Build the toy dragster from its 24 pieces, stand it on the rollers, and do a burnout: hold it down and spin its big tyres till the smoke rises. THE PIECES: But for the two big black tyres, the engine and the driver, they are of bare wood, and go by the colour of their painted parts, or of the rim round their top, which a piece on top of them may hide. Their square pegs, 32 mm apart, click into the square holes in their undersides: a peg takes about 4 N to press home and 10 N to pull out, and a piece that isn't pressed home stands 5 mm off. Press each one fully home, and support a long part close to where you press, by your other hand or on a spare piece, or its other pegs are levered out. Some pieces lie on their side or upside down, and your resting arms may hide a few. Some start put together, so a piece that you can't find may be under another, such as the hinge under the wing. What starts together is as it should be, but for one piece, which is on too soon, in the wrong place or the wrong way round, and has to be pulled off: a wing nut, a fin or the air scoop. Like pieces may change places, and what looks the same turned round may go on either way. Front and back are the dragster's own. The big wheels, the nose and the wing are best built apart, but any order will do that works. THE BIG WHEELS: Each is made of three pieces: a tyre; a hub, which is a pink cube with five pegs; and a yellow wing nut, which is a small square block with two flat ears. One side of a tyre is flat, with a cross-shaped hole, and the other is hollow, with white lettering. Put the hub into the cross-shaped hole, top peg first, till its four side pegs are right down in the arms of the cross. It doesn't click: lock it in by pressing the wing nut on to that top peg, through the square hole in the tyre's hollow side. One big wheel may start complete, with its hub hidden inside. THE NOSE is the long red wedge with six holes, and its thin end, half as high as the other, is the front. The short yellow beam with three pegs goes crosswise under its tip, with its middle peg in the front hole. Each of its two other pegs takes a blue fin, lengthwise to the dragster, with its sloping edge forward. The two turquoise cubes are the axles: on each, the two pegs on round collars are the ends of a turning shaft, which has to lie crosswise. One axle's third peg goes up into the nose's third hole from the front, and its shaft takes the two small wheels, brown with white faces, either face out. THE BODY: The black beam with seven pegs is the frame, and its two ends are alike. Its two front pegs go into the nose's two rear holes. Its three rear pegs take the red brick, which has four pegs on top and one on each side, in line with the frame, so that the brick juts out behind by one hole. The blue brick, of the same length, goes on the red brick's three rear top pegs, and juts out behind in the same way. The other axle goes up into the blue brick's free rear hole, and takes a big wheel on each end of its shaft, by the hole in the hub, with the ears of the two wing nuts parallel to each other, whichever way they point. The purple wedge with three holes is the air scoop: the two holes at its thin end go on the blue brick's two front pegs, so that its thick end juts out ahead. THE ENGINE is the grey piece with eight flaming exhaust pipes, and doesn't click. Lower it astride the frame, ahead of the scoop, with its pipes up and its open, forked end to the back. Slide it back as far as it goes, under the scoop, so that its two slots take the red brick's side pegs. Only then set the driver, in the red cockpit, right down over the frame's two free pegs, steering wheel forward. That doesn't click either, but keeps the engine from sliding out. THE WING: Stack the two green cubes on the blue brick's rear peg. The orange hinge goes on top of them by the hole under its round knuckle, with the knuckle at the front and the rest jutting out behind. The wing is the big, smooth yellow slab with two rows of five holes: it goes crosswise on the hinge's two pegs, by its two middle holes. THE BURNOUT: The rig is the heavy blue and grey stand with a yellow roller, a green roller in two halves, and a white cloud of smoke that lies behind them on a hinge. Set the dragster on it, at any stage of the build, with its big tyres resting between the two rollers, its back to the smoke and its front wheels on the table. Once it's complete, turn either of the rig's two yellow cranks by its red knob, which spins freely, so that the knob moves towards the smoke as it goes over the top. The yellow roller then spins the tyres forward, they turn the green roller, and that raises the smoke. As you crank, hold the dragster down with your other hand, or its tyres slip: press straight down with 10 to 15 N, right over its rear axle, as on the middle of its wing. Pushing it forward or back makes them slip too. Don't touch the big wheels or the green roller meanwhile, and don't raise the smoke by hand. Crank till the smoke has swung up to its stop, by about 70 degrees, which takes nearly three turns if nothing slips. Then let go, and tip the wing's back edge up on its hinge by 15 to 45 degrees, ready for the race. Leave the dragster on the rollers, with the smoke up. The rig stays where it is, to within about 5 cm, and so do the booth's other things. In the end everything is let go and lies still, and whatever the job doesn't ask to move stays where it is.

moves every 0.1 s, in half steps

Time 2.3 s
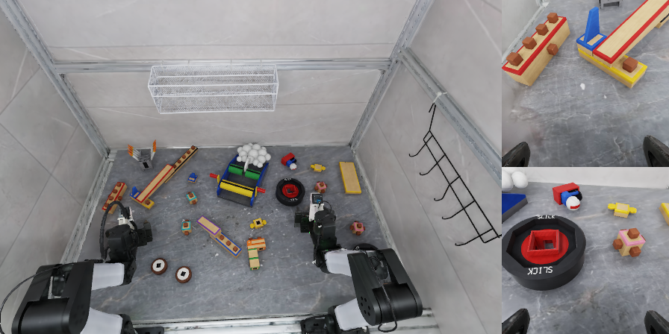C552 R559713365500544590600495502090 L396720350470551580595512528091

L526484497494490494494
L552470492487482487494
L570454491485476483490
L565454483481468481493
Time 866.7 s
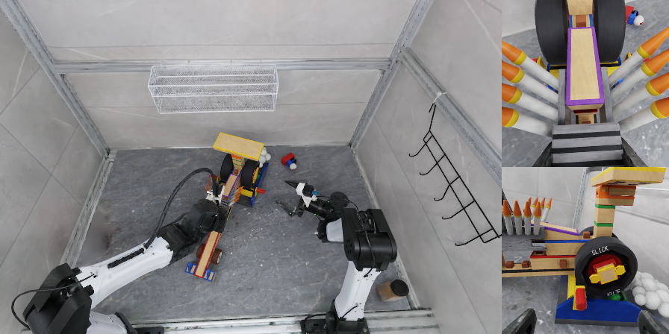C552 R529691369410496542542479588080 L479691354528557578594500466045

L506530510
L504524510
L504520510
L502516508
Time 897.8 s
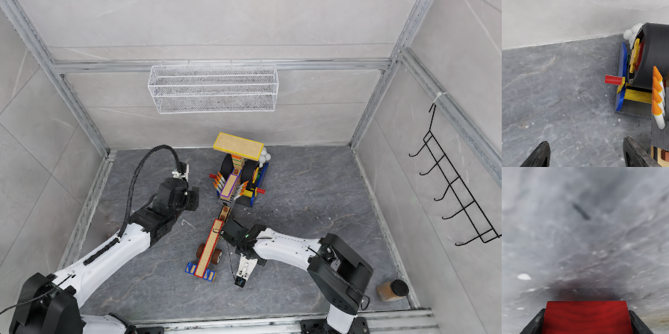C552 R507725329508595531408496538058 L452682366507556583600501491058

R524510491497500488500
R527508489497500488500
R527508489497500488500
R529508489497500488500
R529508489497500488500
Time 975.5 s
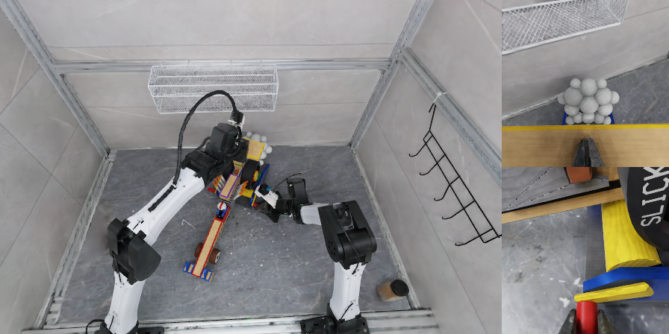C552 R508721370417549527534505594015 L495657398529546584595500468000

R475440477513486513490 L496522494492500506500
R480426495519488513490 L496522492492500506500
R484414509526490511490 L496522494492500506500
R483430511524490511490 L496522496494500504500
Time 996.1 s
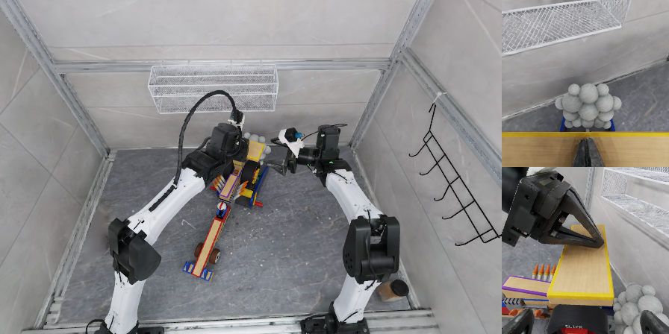C552 R516658386407518531529486595083 L495657398529545584595499468000

L498408500525500485500
L498408500525500485500
L498408500525500485500
L500408500525500485500
L500408500525500485500
L498410500525500485500
L498410500525500485500
L500410500525500485500
L500410500525500485500
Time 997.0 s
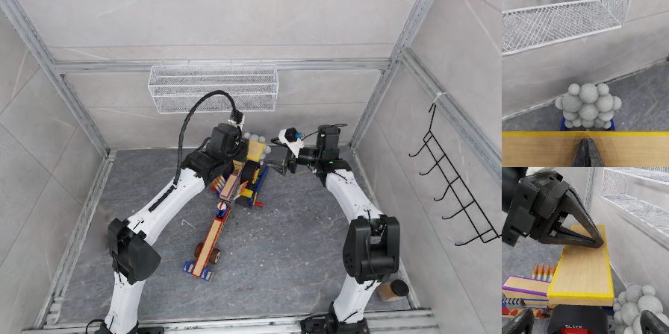C552 R516658386407518531529486595083 L495657398529545584595499468000

L500410502525500485500
L500408502525500485500
L500410502525500485500
L500408502525500485500
L500410502525500485500
L500410500525500485500
L500408500525500485500
L500410502525500485500
L500410502525500485500
L500410502525500485500
L500410502525500485500
L500410502525500485500
L500412502523500485500
L502422502521500487500
L502454502512500491500
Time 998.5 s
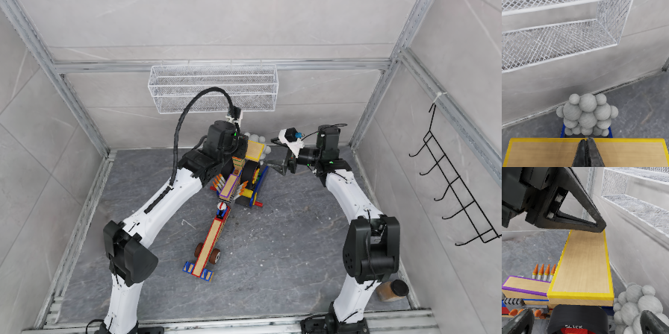C552 R516658386407518531529486595083 L494650398530540587595497468000

L504480504506500496500
L504494504
L504496506
L504500506502500500500
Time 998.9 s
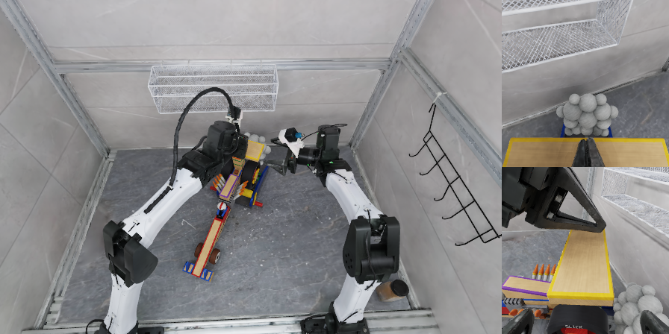C552 R516658386407518531529486595083 L494651398530540586595497468000

L504500504
L504504504500500500500
L504510504498500502500
L502516504
L504514506
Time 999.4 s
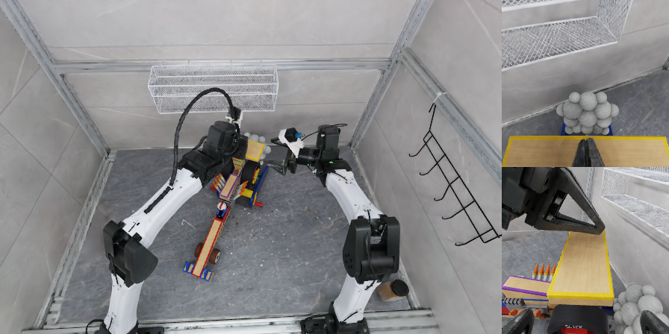C552 R516658386407518531529486595083 L494651397530541586595497468000

L504512506
L504510506
L504512506
L504512506
L504510506
L504512506
L504512506
L504512506
L504510506
L504512506
L504512504
L504510504
L504508506
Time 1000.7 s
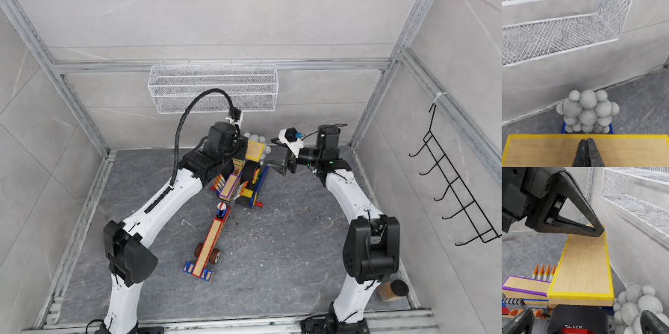C552 R516658386407518531529486595083 L494652397530542586595498468000

L504504506
L504504506
L504504506
L504504506
L506504504
L506504504
L504504506
L502504506
L502504506
L504504506
L493494480498498502500
L484482453496496502500
L478480449496494504500
L463452440502498500506
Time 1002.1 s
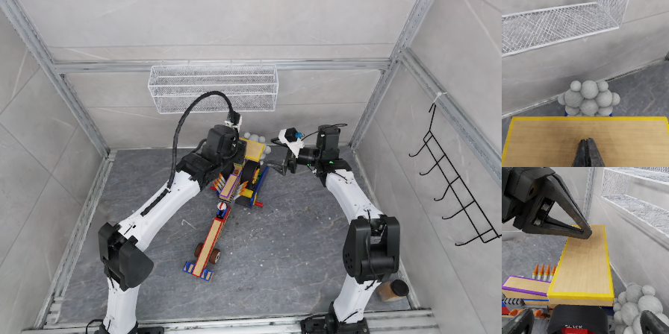C552 R516658386407518531529486595083 L493653393529545585595499468000

L455436438508502494506
L456446448508504494506
R490502498502506498506 L450460460512510495519
R480506495504514496506 L437480475514514495519
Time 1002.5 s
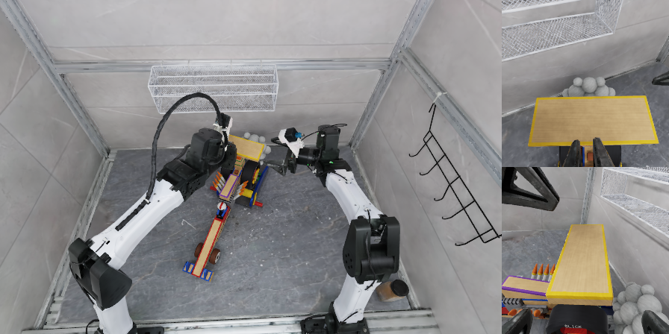C552 R516658387407518532530485594087 L485647383532543585594498466015

R476506493506518494500 L427502483512514499509
R472510495504514496500 L429498487512516497517
R476512507504510498500 L437490483516518495517
R479520513500508500500 L439490479516520495509
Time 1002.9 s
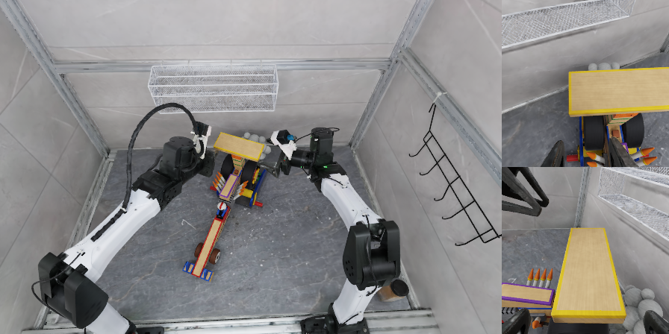C552 R511657386409519537534482592089 L471652381535543583592498462036

R477522515 L435494477516520497518
R473522515498502502500 L435494479516520497518
R473522517 L437496479516522497509
R473526521 L439500479514522497514
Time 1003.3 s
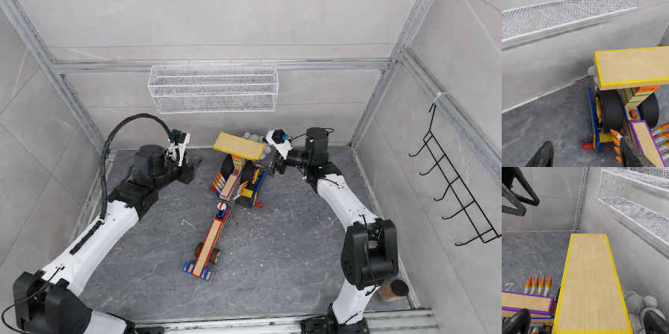C552 R508657386409518538534482592089 L457655377540540582590498457056

R473526523 L439502477514524497514
R473520523500500500500 L441502477514524499508
R475514523 L441506475514524499500
R477514523 L441506473514524499500
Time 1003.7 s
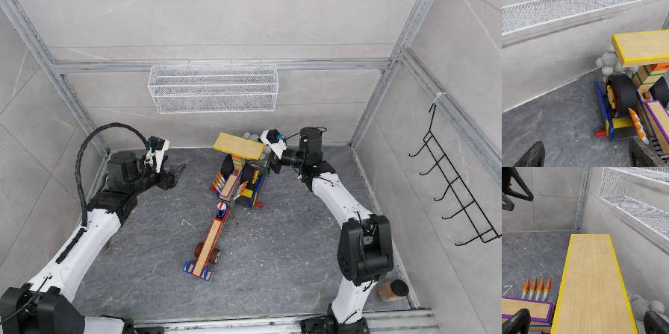C552 R504659388409519537534482592089 L443659374545538581588498452067

R479516521 L447506474514524499500
R479518519 L447506474512524501500
R479518519 L451506474512524501500
R483516517 L471502479512522501500
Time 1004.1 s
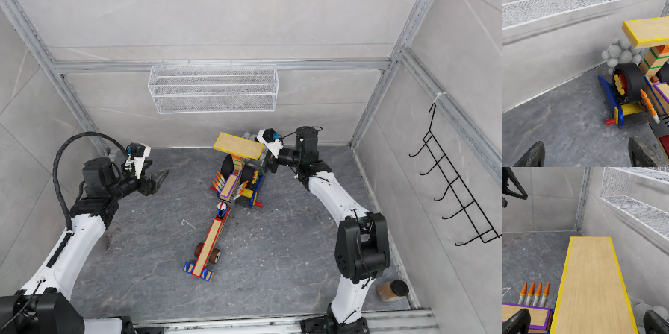C552 R501659389409519537533482593089 L431662372550535579585499447067

R489514516 L481510479508520498500
R493514516 L487514483504518498500
R493514514 L485518485502516498500
R495514512 L488514489500512498500
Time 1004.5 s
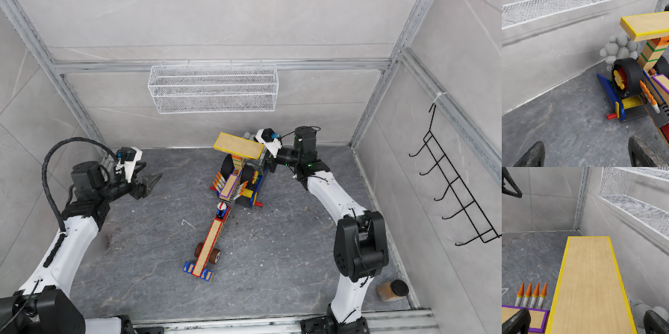C552 R501660390409519537534482592089 L427663370554533578582500443067

R496510508 L494522490496512498500
R496508508 L496526490494510498500
R496510508 L490532490492508498500
R496510506 L490536490490508496500
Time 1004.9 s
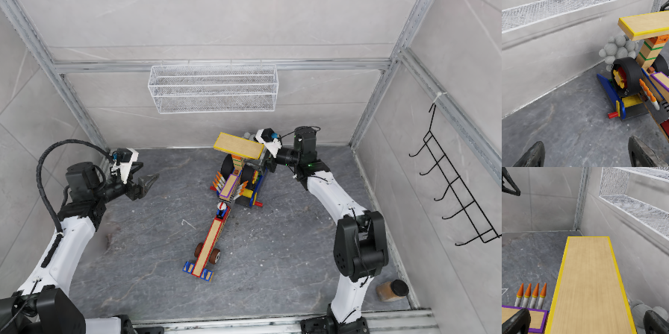C552 R501660390409519537534482592089 L425662369555532577581501441067

R496510508 L496530494490506496500
R496510506 L500522496490504496500
R496510506 L504516500492502496500
R496510506 L504514500492502496500
